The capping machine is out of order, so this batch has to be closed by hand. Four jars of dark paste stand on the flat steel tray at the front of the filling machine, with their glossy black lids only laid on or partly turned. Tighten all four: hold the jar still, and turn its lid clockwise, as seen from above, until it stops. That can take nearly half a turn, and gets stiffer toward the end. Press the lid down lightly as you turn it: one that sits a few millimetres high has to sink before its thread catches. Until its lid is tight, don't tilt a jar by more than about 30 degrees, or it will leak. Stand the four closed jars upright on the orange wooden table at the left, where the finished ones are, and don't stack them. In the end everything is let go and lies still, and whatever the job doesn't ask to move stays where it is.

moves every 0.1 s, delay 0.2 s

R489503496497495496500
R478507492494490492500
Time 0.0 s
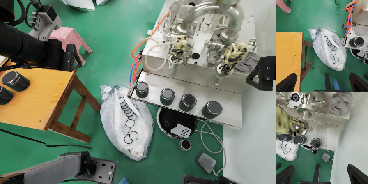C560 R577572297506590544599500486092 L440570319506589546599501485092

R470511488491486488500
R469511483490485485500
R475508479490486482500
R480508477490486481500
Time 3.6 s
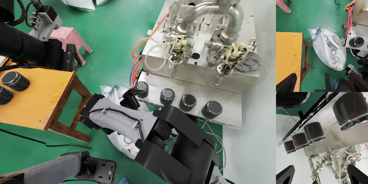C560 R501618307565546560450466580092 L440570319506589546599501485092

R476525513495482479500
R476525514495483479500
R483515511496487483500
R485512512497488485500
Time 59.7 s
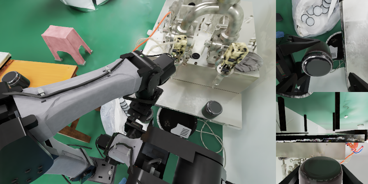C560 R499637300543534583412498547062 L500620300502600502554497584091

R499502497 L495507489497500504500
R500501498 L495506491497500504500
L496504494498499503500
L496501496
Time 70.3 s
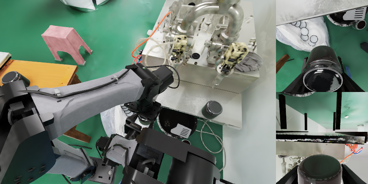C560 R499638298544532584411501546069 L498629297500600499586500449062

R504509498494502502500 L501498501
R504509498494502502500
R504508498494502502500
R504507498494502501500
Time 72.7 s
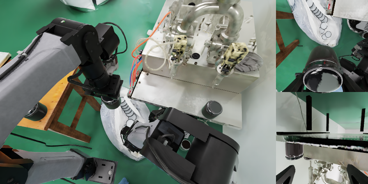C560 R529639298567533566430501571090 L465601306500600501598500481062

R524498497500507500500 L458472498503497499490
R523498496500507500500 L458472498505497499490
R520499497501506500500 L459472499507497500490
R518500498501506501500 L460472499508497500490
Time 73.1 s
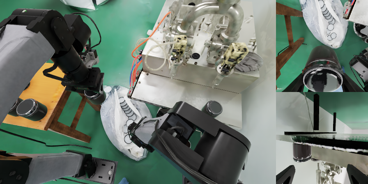C560 R537639297573533560436502577090 L451597309500600502600500492062

R517500499502506501500 L461472500508497501490
R516499499502505501500 L461473501508497501490
R514500499502505501500 L461476502506497501490
R513500499502504501500 L461481503504497501490
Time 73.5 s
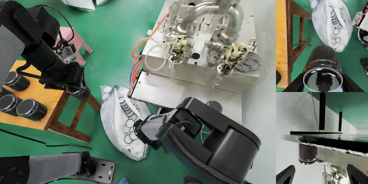C560 R543639297577533555441502581090 L437592311499600508600501501062

R512500500501504501500 L462486504502497501490
R512499500501503500500 L463492506500497500490
R511499500501503500500 L463495507499496500490
R510500500 L462494507500496500490
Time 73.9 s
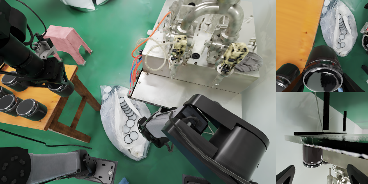C560 R547639297579533551445501584090 L425587312496599513599503510062

R509499500501502500500 L463493507501496500490
R508499501 L466493506501497500490
R505499501501501499500 L475494505
R505499501501501499500 L483500504499501499490
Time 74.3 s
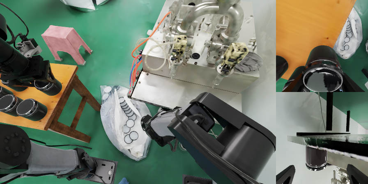C560 R551639296581534548449501586090 L410588314494599511598503520062

R504499501 L489504503497501497490
R504499501 L491506502497501497490
R504499501 L492505502497501497490
R503498501501500499500 L493503501498501498490
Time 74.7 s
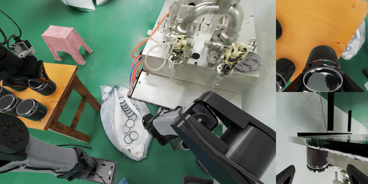C560 R553639296582534546450500587090 L404590316495600508597503522062

R502498501 L495499501
R502498501 L497500501499502498490
R503498501501501499500 L498501500499502498490
R504498501 L498503500499502498490
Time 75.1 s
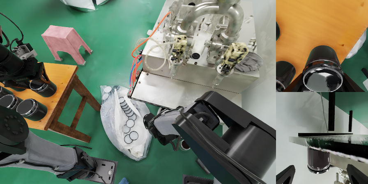C560 R554639296582534546451501587090 L402593316497600505597502523062

R504497501 L498503500499502498490
R502498501 L499503500499502498490
R501498501 L499503500499502498490
R501498501 L499502499
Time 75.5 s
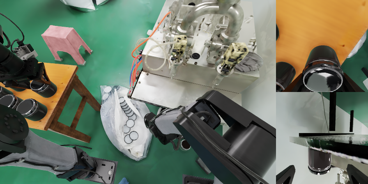C560 R555639296583534545452500588090 L402594316497600504597502523062

R501498501 L499501499
R501498501
R501498501
R500498501
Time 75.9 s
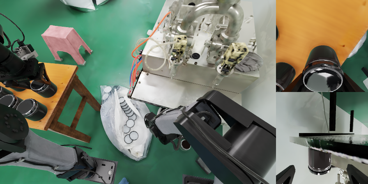C560 R555639296583534545452501588090 L402594316497600503597502522062

R500498501
R500498501
R500498501
hold
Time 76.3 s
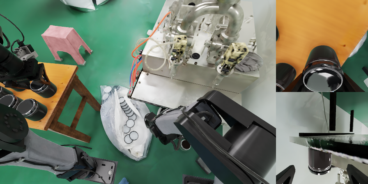C560 R555639296583534545452501588090 L402594316498600504598502521062

hold
hold
hold
hold
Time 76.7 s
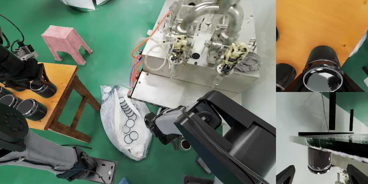C560 R555639296583533545452500588090 L402594316498600503598501521062

R512502505500503500500 L500500500500499499519
R525505511500506500500 L500500500500499499519
R534506516500508500500 L501500499500499500515
R535507520500507500500 L502499500
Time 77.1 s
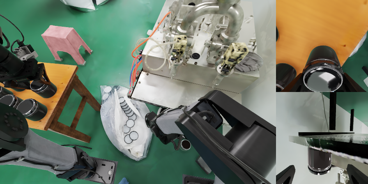C560 R555639297583533545452500588090 L402594316498600503598501521065

R526507521501504500500 L503485500505500502500
R519506521501503500500 L504471500509500505500
R508503517 L517465498512497505500
R501502513 L530463494513494505500
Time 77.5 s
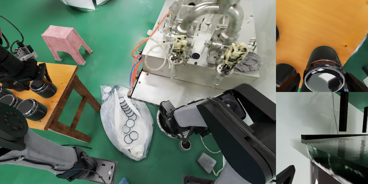C560 R570641300588534533464502593090 L401594316498600503598501521080

R498502509501498500460 L542471490510491502500
R498502506501498500460 L548484488506489499500
R498502505501499500473 L548500486501487496512
R499502503501499500484 L546509486498486495512
